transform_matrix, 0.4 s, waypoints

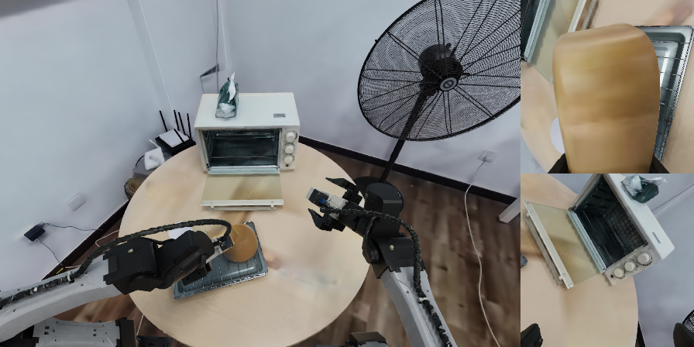R 319 -202 337, 79 53 -31, 58 -46 67, 93. L 195 109 240, 63 -16 -76, -73 -46 -51, 51. Camera -122 -64 873, 70 4 -72, 5 -100 -1
right matrix: -0.214 0.580 0.786 0.319 0.712 -0.459 0.532 -0.202 0.669 0.673 -0.315 0.337; gripper: 0.093
left matrix: 0.263 -0.727 0.634 0.195 -0.874 -0.458 -0.162 0.109 0.408 -0.512 -0.756 0.240; gripper: 0.051

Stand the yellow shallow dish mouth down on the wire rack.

right matrix: -0.209 0.605 0.768 0.319 0.715 -0.442 0.542 -0.201 0.668 0.662 -0.340 0.326
left matrix: 0.286 -0.519 0.806 0.180 -0.940 -0.316 0.130 0.145 0.187 -0.794 -0.578 0.177; gripper: 0.039
